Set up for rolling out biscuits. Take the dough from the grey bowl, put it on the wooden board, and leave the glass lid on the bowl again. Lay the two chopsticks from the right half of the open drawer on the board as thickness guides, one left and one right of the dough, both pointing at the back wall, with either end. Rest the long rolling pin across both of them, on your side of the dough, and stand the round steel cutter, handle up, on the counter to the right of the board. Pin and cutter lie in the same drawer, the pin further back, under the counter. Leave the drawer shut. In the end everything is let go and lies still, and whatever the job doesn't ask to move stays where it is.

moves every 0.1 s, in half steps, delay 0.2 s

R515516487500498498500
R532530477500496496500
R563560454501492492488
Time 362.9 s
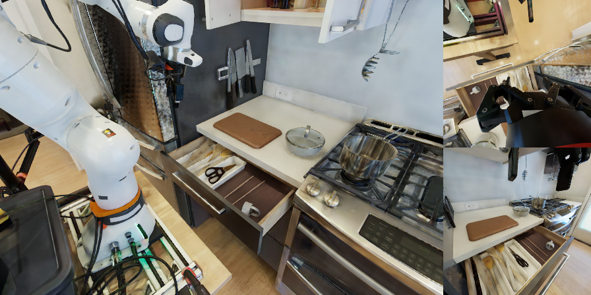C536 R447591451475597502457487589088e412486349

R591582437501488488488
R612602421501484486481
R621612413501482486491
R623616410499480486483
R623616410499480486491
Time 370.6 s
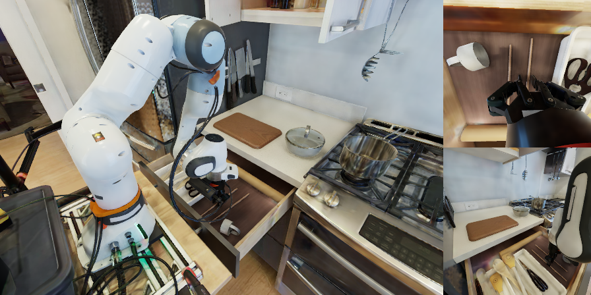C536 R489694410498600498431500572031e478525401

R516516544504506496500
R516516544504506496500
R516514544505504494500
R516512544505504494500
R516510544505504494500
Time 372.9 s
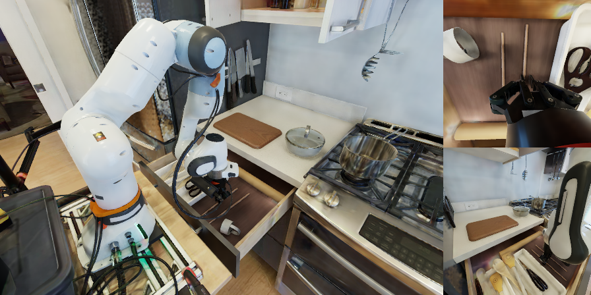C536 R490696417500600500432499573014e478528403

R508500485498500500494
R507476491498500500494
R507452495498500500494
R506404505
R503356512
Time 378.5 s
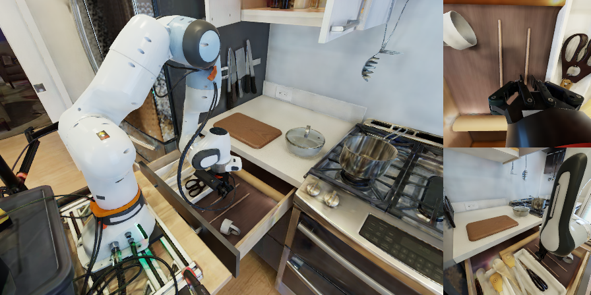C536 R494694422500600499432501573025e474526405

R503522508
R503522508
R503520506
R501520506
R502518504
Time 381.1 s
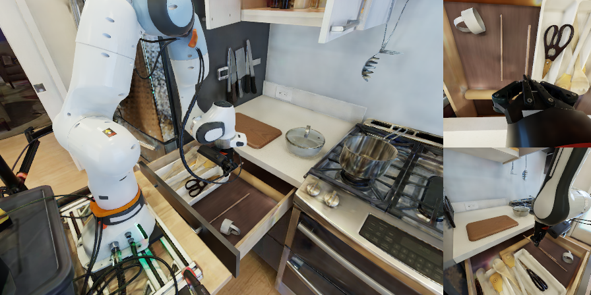C536 R500667434501600501430500572006e458506397

R493378614
R511420638494504501495
R523462655492502501494
R530492668492502501494
R535512674490502499494
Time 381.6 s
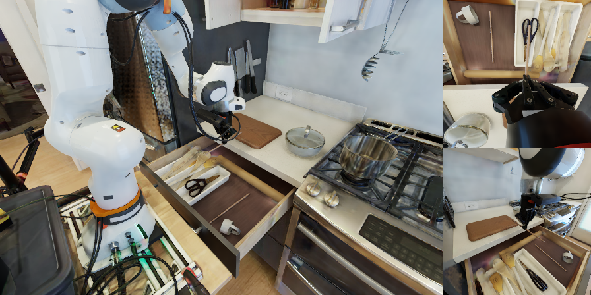C536 R499639456499600505430496572006e445496388

R539520681490504499495
R540522685490504499494
R542518687490504499494
R544512687490504499494
R546510689490504499495
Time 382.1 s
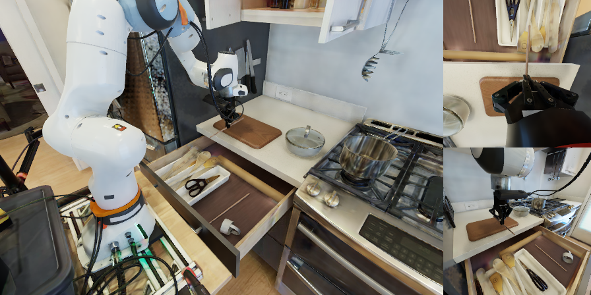C536 R505639493499600505430496571006e450510406

R545516673490504497494
R543522657490504495495
R538532624493504493494
R535534598495504491494
R528530565495506493494
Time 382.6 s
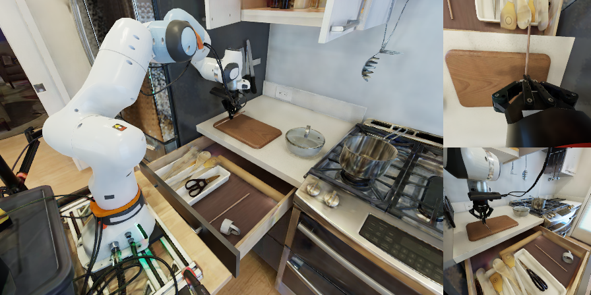C536 R509644519496600502430496571006e456531421

R521528536495506493495
R516518518493506493494
R513510507492506495494
R510500503492504495494
R508498499492504495494
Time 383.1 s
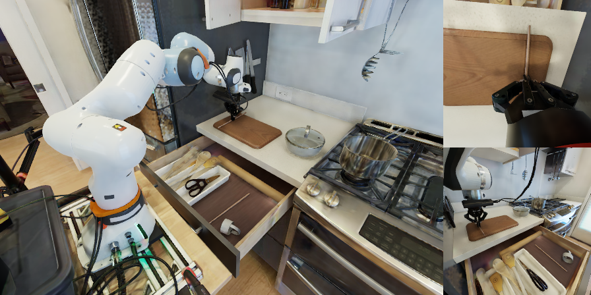C536 R512652529497600503430496571006e459549427

R504496496492504495494
R503496494492504495494
R503496494492504495494
R503496492492504495494
R503496492492504495495
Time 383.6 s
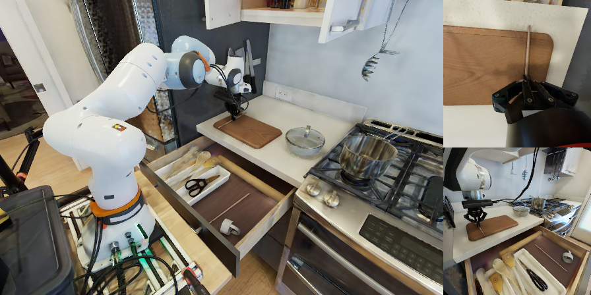C536 R513653530497600503429496571006e459551427

R503496492494504495494
R503496494496504496494
R500496496
R500496496
R498496498
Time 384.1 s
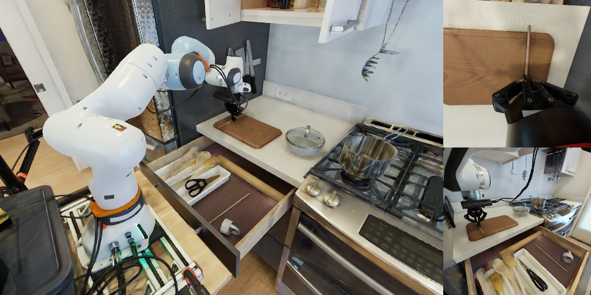C536 R513653530499600501431498572006e459552427

R498496498
R498496498
R498496498
R498496498
R498496498
R498496498
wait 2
R500498496
R500498496
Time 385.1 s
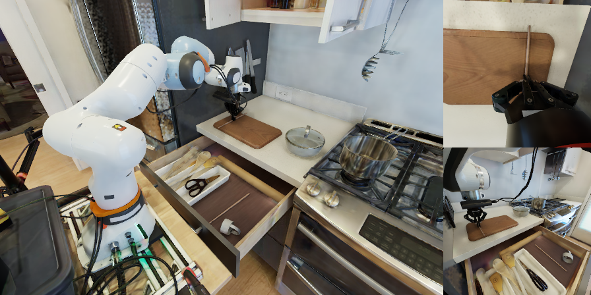C536 R513653530500600501431499572006e459552427

hold
hold
hold
hold
hold
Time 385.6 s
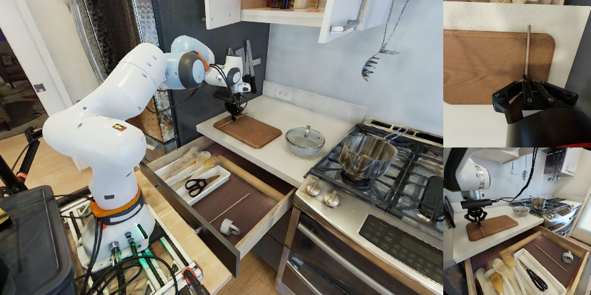C536 R513653529500600500431500572006e459551427

hold
R500502504
R502500504
R502500504500500500519
R502500504500500500519
